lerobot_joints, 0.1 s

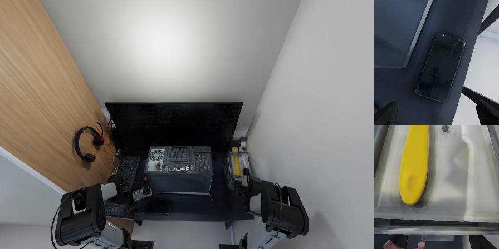R joints -15 101 17 40 -6 -12, 325 -319 123, 72 -8 -69, -4 -100 8, 70. L joints 22 93 31 -30 32 93, 212 240 124, 17 -50 -85, -94 -34 1, 90. Camera -44 -24 984, 70 4 -71, 4 -100 -2
{"right_j1.pos": -15.2, "right_j2.pos": 101.0, "right_j3.pos": 17.3, "right_j4.pos": 39.9, "right_j5.pos": -6.3, "right_j6.pos": -12.1, "right_grip.pos": 76, "left_j1.pos": 22.3, "left_j2.pos": 92.9, "left_j3.pos": 30.6, "left_j4.pos": -29.9, "left_j5.pos": 31.9, "left_j6.pos": 92.7, "left_grip.pos": 97}

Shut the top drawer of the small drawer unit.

{"right_j1.pos": -14.3, "right_j2.pos": 102.0, "right_j3.pos": 19.0, "right_j4.pos": 40.1, "right_j5.pos": -4.9, "right_j6.pos": -10.9, "right_grip.pos": 75, "left_j1.pos": 22.3, "left_j2.pos": 92.9, "left_j3.pos": 30.6, "left_j4.pos": -29.9, "left_j5.pos": 31.9, "left_j6.pos": 92.7, "left_grip.pos": 98}
